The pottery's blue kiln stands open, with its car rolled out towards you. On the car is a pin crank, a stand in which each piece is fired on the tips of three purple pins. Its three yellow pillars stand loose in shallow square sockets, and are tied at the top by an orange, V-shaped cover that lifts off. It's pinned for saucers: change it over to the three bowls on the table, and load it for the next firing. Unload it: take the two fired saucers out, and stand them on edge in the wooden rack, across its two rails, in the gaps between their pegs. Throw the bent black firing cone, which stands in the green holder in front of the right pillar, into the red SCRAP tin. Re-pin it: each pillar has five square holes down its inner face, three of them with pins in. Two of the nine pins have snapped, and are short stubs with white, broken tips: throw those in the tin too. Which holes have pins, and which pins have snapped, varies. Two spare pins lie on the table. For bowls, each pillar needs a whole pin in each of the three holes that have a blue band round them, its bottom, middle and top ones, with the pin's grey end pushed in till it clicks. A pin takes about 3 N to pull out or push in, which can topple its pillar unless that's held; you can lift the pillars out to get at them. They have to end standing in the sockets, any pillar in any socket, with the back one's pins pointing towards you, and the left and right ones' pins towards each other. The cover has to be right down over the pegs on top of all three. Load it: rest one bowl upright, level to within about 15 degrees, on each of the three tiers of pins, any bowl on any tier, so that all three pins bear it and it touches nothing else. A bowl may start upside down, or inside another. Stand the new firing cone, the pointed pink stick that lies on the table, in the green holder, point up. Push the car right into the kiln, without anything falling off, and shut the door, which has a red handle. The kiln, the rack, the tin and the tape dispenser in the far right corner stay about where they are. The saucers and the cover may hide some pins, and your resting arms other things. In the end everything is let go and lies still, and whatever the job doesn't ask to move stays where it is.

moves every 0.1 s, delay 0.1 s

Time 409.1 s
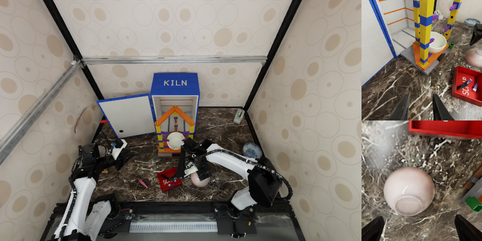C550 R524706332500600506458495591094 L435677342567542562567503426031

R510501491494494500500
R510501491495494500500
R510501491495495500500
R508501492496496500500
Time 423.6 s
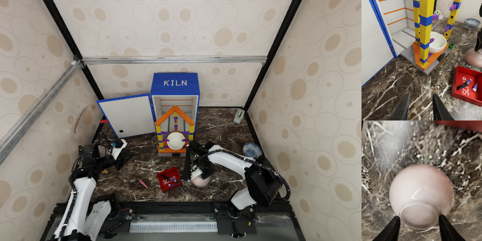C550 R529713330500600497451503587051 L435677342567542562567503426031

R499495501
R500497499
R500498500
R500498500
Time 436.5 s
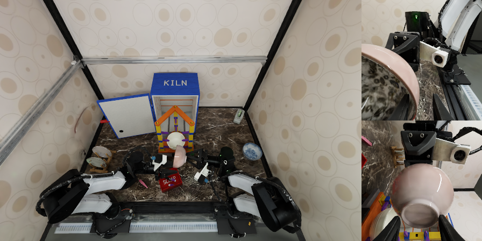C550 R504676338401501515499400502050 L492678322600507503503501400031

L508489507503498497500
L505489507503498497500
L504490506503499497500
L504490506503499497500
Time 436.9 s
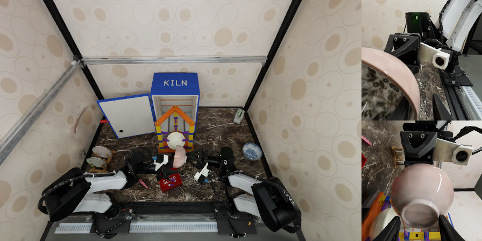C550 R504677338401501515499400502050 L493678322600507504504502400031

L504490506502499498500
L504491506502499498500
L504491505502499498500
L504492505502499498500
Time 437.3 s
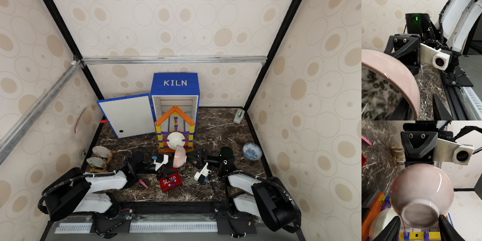C550 R504676338401501515499400502050 L493678323600506504504502400031

L503492505502499498500
L503492505
L503492505
L503492505502499498500
L503492505
L503493505
L502495504
L501498502
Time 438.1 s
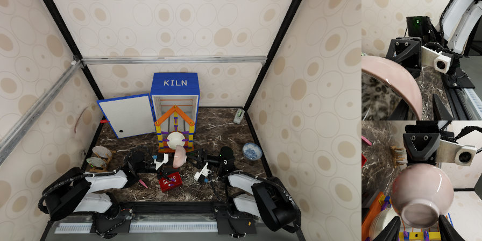C550 R504676338401501515499400502050 L494676323600505504504503400031

L501498501
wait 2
L503499501
L505499501
L505499501500500500494
L503499501500500500494
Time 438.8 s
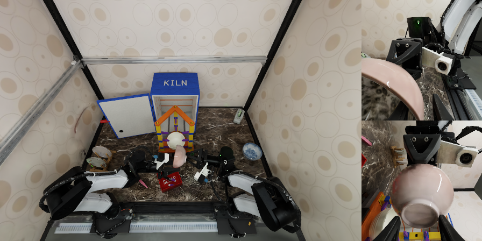C550 R504676338401501515499400502050 L495676324600505505504504400030

L501499501500500499488
L500500501500500500488
L500501500500500500488
L500500500500500500491
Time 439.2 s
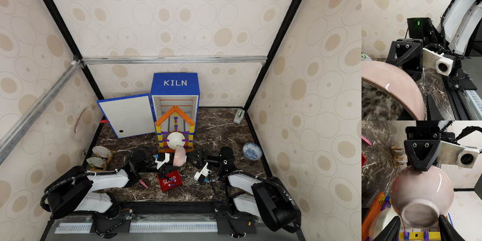C550 R504676338401501515499400502050 L495676324600505505505504400014

L500500500500500500492
L500500499500501500494
R499501498499499500486 L500499496500502499494
R499504497498499499486 L500497496501502499495
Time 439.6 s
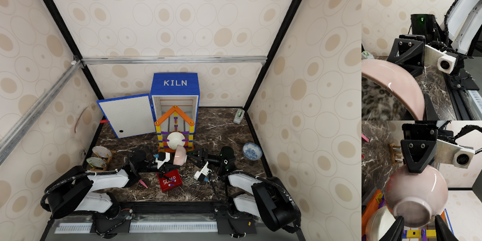C550 R504675340401500516500400500040 L495677325600506507507503400009

R499504497498499499486 L500498496501502499495
R499504497499499499486 L500498496500503499504
R499503497501499499486 L500497496500503499500
R499503497502499499493 L500496495500503498500
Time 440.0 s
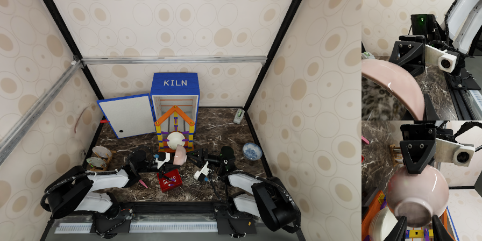C550 R504676340401500516500400504033 L495677325600506508508504400009

R499503497502499499493 L500496495500503498500
R499503496502499499486 L500496495500503498500
R499504496501499499486 L501494494501503498500
R499505496500498499487 L501494494502504498500
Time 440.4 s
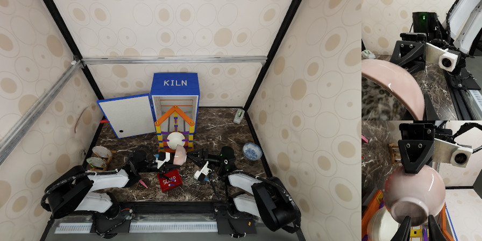C550 R505675340401499517501400502018 L495677326599507509509502400009

R498506495500498498490 L501492493502504497500
R498506495499498498493 L501491493503504497500
R498507495499498498495 L501490493503504496500
R498507495499498498495 L501490493503505496500
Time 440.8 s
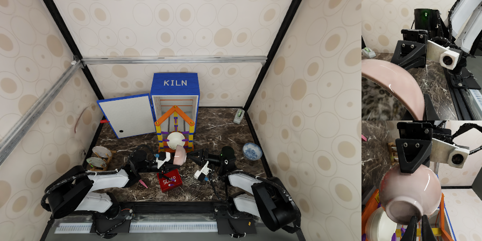C550 R505674340402499517501400501003 L495678326599508510510501400009

R497507494499497498500 L502489491504505496500
R497507494498497498500 L502489491504505496500
R497507494498497498500 L501489492504505496500
R497507494498497498500 L501489492504505496500
R497507494498497498500 L502489492504505496500
R499504497499499499500 L502489491504505496500
R500500500500500500500 L501489491504505496500
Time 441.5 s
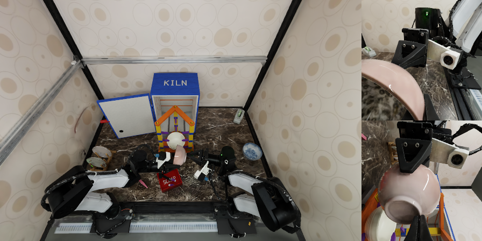C550 R505674340402499518501400500000 L495678326599509510510500400009

R500500500500500500540 L502489492504505496500
R500500500500500500540 L502489491504505496500
R500501500499500500540 L501489492504505496500
R500502500499500500523 L501489494504504496500
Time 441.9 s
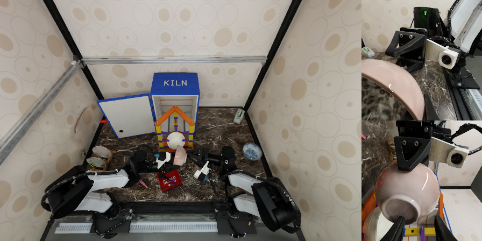C550 R505674341402499518501400499043 L495678326599509509509500400009

R500502499499500500515 L501489494504504496500
R500502499 L501489495504503496500
R500503500 L501489495504503496500
R500503500 L501489495504503496500
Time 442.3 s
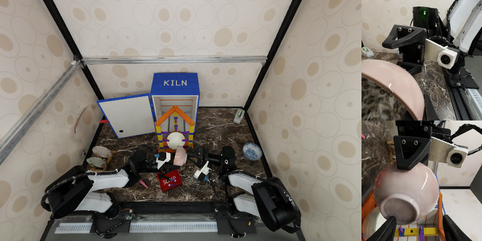C550 R505674341402498518501400499061 L495678325599509508508500400009

R500503499 L501489495504503496500
R500503499 L501489495504503496500
R500503499 L501489495504503496500
R500503500 L501489495504503496500
R500503500 L501489495504503496500
R500503499 L501490495504503496500
R500504499 L500492495503503497500
R500504499 L500494496502503498500
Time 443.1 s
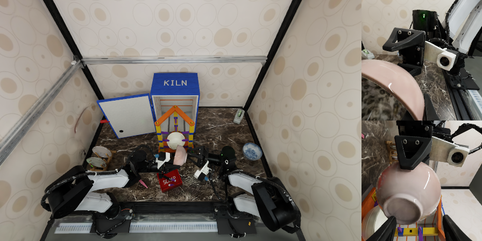C550 R505673341402498518502400498061 L495677325599507508508502400009

R500504499497500499500 L500495496502503498500
R500505499497500499500 L500495496502503498500
R500505499497500499500 L500496496502503498500
R500505499497500499500 L500496496501503499500
R500505499497500499500 L500496496501503499500
R500505499497500499500 L500496496501503499500
R500505499497500499500 L500496496501503499500
R500505499497500499500 L500496496501502499500
R500505499497500499500 L500496496501502499500
R500505500497500499500 L500496496
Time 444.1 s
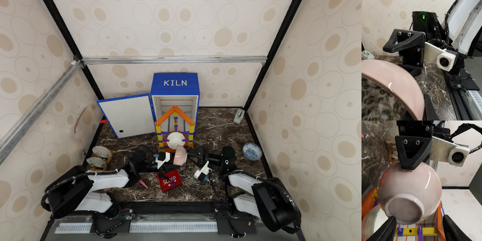C550 R505673341402498518502400498061 L495677325600506508508502400009

R499505500 L500496496
R499505500 L500496497
R499504500 L500496497
R499504499 L500496497
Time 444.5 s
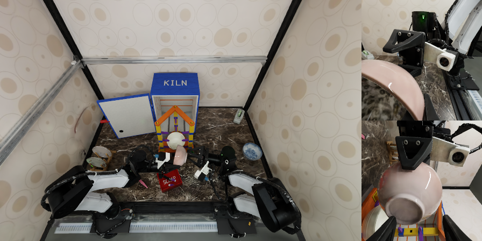C550 R505673341402498518502400498061 L495677325600506507507502400009

R499504499 L500496497
R499504499 L500496497
R514504497 L500496497
R529504495 L500496497
R527505495 L500497498
R527504493495501499500 L500502505
R526502492492502499500 L500506509499495502500
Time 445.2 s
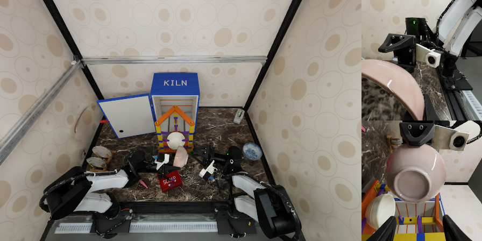C550 R512672342402498522502400498061 L495674322600503501501504400009

R531495501489508499500 L500507511498494502500
R529492507486512498500 L500508512498493503500
R525490513482514498500 L500509512498493504500
R525487518481517498500 L499511512497492506500
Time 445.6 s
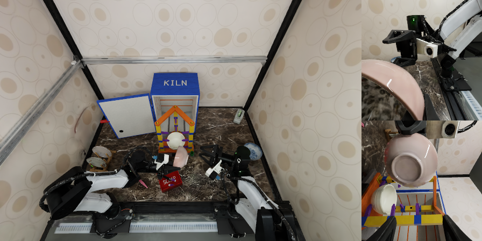C550 R521668343405500531501400503061 L495673321600502499499506400009

R528495519479519498500 L499512512496490511500
R530502518478521498500 L498514513495488516500
R534514514477522498500 L498518514493485522500
R535520510478522498500 L496526517491482528500
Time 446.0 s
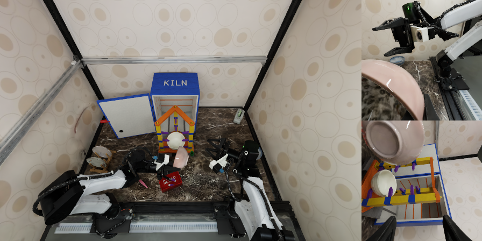C550 R530662348412507548502402518061 L495671320600505499499506400009

R537524507480521497500 L494536517490480533500
R537526505480520497500 L491542517489480536500
R537525503482520496500 L488545516491480538500
R536524502482519496500 L486545516494481539500
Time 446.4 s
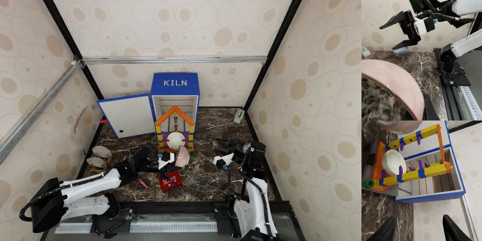C550 R541667351424518562506406535061 L497669320598520506505504400009

R536524501482519496500 L483542514497483539500
R537524501482519496500 L481540514500485540500
R537525501482519496500 L480542514502486541500
R537525501482519496500 L478543513503487541500
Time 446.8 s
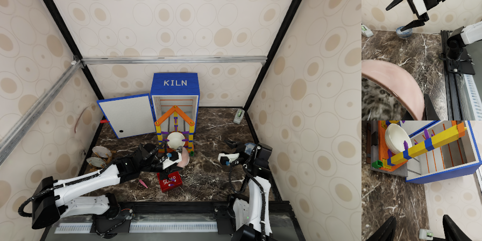C550 R554674352441534573513415550061 L498670320587547513513504401009

R538524501482518496500 L475542511504488541500
R540524502482518496500 L473539512505488541500
R542524502480516497494 L472535512507490541500
R543525501479515497494 L471533512509492540500
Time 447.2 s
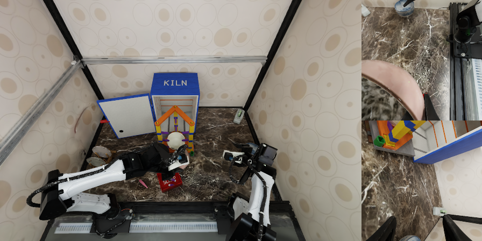C550 R566681353457550575523425562060 L499674319571568518514511402009

R544524500478513497490 L469532511510494540500
R543525499478512497493 L467530511512495540500
R529518497485508498500 L468527512510495533500
R529518496484507498494 L467525512511496533500
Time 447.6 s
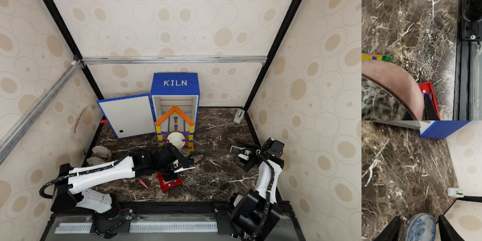C550 R580689354468567567533441574049 L499677319553582522509520402009

R532517496483508498494 L466523513512496534500
R528513499486506498500 L469520513511496530500
R530517498484508498494 L469520513512497531500
R532518496482509499494 L465519514513498534500
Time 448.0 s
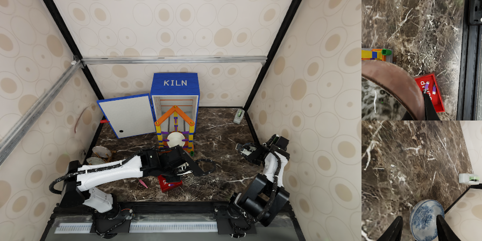C550 R589694354474577558538453579042 L498679318540588526503527404009

R527515497486507499500 L468516514512497530500
R530517496484509500493 L468516518512497529500
R528518494483509500494 L465515522511497528500
R527515496485509501500 L467513523511497526500
